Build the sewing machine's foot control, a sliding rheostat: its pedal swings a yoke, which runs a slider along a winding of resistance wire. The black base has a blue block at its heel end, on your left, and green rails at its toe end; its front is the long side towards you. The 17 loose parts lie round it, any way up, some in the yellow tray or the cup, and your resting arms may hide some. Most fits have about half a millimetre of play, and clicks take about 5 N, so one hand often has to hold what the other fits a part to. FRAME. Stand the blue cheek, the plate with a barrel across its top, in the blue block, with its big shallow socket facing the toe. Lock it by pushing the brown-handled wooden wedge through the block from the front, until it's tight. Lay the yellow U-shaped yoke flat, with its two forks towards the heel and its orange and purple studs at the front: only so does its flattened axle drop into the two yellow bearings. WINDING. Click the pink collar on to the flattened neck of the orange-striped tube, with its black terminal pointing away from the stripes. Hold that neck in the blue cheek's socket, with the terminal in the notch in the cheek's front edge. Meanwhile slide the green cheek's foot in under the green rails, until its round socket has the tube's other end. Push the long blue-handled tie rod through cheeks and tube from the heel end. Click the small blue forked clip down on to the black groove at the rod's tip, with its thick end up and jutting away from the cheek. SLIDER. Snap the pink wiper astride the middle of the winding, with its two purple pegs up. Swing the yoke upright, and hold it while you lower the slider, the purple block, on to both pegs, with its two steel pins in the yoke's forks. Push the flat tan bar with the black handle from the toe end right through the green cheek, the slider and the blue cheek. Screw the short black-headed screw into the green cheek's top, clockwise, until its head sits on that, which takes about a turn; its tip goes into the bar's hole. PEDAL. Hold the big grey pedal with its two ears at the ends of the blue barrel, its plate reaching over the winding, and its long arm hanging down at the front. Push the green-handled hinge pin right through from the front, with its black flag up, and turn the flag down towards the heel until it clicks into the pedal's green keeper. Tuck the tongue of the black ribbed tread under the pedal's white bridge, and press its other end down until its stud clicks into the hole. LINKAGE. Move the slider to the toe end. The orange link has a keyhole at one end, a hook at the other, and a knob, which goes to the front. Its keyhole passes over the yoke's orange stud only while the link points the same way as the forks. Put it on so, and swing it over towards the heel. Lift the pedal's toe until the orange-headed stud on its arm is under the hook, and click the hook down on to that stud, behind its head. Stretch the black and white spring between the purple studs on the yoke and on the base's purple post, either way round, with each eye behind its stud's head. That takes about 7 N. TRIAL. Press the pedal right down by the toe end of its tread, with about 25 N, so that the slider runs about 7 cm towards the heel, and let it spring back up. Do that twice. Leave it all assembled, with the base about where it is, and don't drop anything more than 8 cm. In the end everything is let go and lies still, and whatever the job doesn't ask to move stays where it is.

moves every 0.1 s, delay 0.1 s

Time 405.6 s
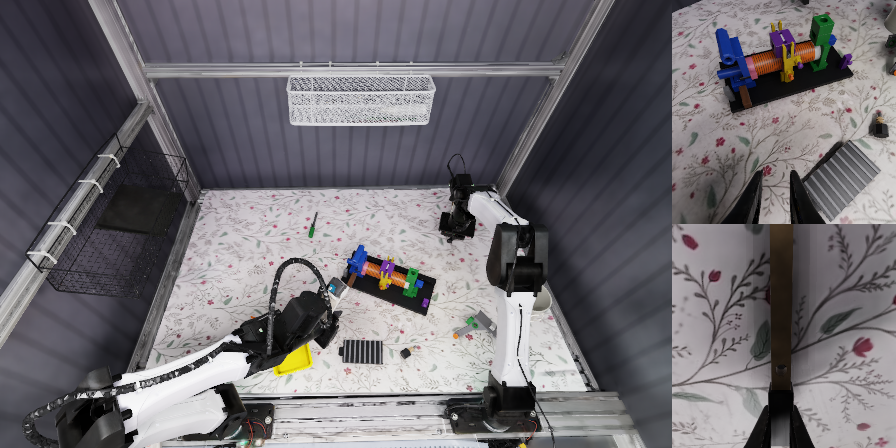C551 R595712402507598518596499471016 L501685328552562558573503432021

R506449473501476499490
R508457466500473499490
R509467461498472499490
R507474460497471499490
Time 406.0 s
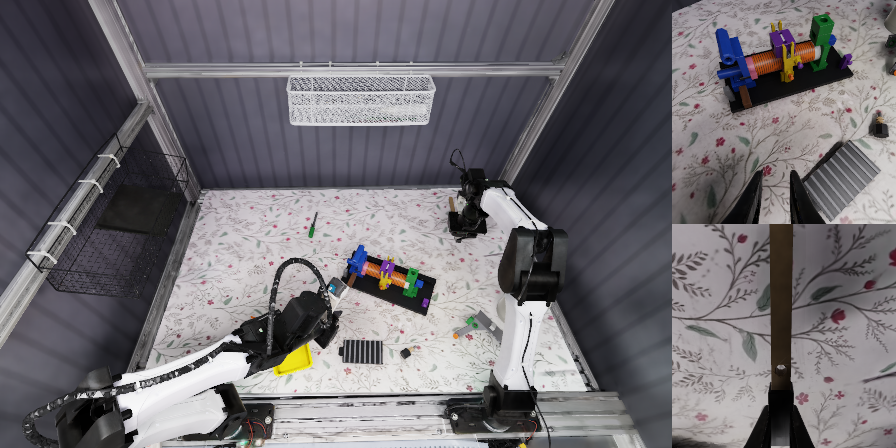C551 R597702394504598517600498492016 L501685328552562558573503432021

R506475459498470500490
R505474459499470501490
R505471460500470502490
R505471461501470503490
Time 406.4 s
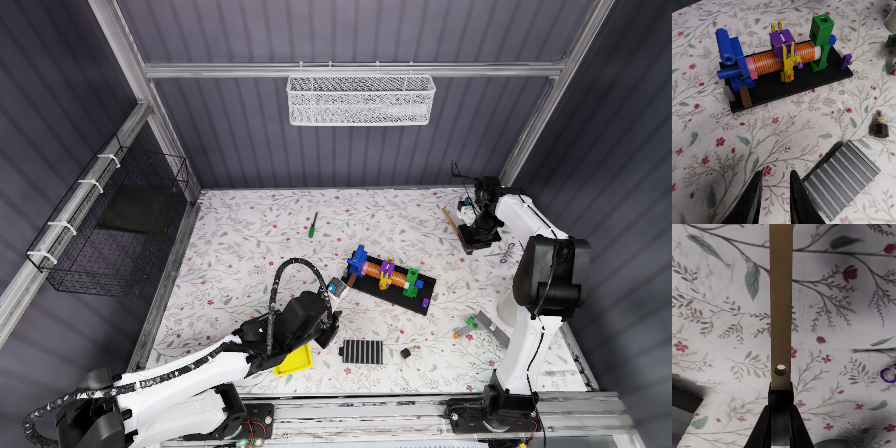C551 R600698381500599512598498519016 L501685328552562558573503432021

R504473460501469503490
R503475458501469503490
R502476457501469504490
R501476456501469505490
